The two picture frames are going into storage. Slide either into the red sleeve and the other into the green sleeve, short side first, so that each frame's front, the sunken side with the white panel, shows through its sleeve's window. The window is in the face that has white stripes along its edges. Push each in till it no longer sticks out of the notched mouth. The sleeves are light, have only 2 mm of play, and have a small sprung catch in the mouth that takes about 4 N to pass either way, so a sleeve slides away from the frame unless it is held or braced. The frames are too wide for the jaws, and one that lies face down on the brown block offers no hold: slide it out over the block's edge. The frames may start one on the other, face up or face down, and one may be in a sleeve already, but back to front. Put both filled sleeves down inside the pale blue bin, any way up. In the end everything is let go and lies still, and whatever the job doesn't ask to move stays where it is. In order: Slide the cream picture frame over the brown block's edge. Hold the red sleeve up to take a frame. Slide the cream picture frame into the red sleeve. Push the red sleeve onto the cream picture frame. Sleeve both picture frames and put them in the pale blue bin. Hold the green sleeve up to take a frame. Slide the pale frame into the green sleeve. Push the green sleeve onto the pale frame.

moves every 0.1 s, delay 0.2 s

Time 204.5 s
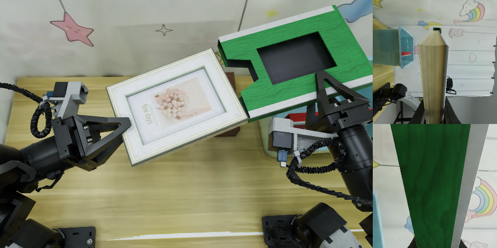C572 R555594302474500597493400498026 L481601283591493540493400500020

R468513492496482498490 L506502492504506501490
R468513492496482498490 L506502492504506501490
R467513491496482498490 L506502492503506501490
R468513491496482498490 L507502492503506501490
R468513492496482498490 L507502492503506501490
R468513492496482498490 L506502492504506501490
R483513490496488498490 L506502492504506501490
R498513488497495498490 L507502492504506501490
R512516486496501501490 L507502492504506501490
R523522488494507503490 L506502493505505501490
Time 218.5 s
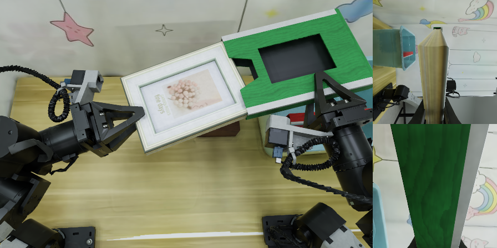C572 R555596303477502597491400500026 L486603289593495535494400500020

R474504495499486499490 L504496495502503500490
R472505495498484499490 L505496494502504500490
R472505495498484499490 L504496494502504500490
R473505495498485499490 L504496494502503500490
R474505495498485499490 L504496494502503500490
R482504497499490499490 L503496497
R487503498499493499490 L502496498
R489503499499495500490 L501496499
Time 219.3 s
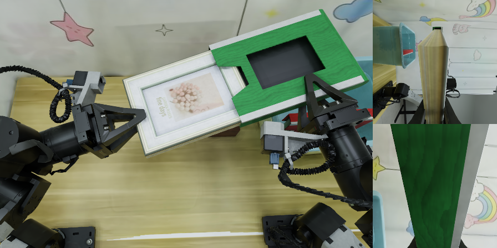C572 R551597302468503595490400500026 L487603287594495533494400500020

R490503499499495500490 L501496499
R492503500499496500490 L501496499
R495502500 L500496500
R497502500 L500497500
R499502500 L500497500
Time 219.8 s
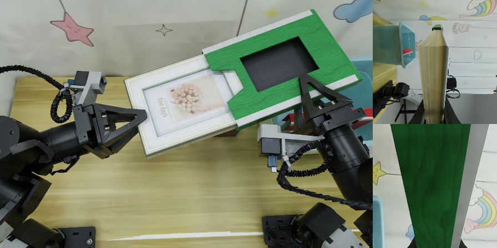C572 R549597301464503593490400500026 L487603287594495533495400500020

R499503500 L500498500
R500503500 L500498500
R500503500
R500503500
R500503500
R500503500
R500503500
R500503500
R500503500
R500503500
R500503501
R500503500
R500503500
R500502500
R496502498 L504498501
R491502496500501499490 L508498502
R488501494 L511498504
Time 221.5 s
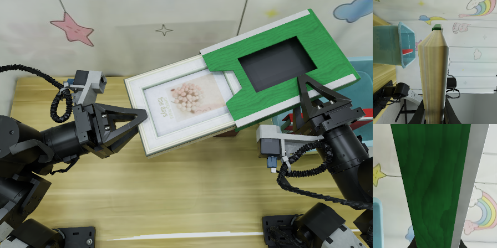C572 R548597301463503593491400500026 L487603287594495532495400500020

R487501494500503499490 L512497504
R485501494 L514497505
R483500494 L516497506
R484500495 L516497507
R484499495 L516496507
